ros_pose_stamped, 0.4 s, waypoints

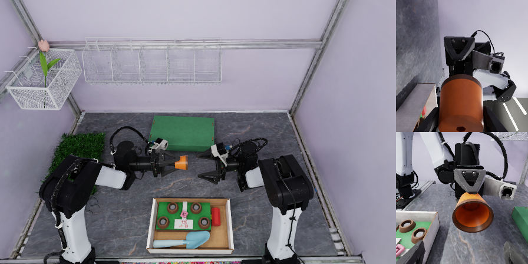R 322 -68 141, -4 100 -1, 100 4 -3, 85. L 332 18 147, 2 -100 -1, 3 -1 100, 46. Camera -128 -54 864, 65 -1 -76, -1 -100 0
right_pose: {position: {x: 0.3224, y: -0.0680, z: 0.1405}, orientation: {x: -0.499, y: -0.505, z: -0.478, w: 0.517}}
right_gripper: {position: 0.0848}
left_pose: {position: {x: 0.3317, y: 0.0178, z: 0.1467}, orientation: {x: 0.710, y: 0.016, z: -0.003, w: 0.704}}
left_gripper: {position: 0.0461}

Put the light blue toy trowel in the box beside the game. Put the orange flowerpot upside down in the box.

right_pose: {position: {x: 0.3306, y: -0.0424, z: 0.1458}, orientation: {x: -0.503, y: -0.499, z: -0.490, w: 0.507}}
right_gripper: {position: 0.0859}
left_pose: {position: {x: 0.3317, y: 0.0178, z: 0.1468}, orientation: {x: 0.710, y: 0.015, z: -0.002, w: 0.704}}
left_gripper: {position: 0.0356}
